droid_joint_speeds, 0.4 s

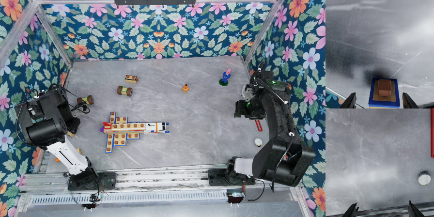R joints -16 72 66 -73 -2 -5, 227 -361 172, 14 -2 -99, -17 -99 -1, 61. L joints 24 103 62 -52 -11 55, 248 456 32, -16 16 -97, -52 -85 -5, 53. Camera -148 10 877, 51 -2 -86, -3 -100 1

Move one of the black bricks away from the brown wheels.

[0.00, 0.00, 0.00, 0.00, 0.00, 0.00, 0.36, -0.23, 0.01, 0.37, -0.26, 0.06, -0.32, 0.00]
